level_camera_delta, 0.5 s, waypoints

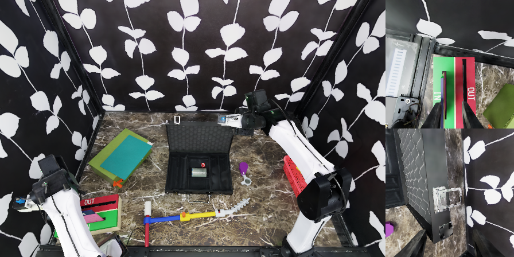R 187 646 569, -27 76 59, 8 -59 80, 55. L -418 687 225, -48 88 0, -18 -9 98, 26. Camera 893, 1 77 64, 100 -1 0

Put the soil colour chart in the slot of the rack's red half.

R500500500500500500501 L505464599489558522501
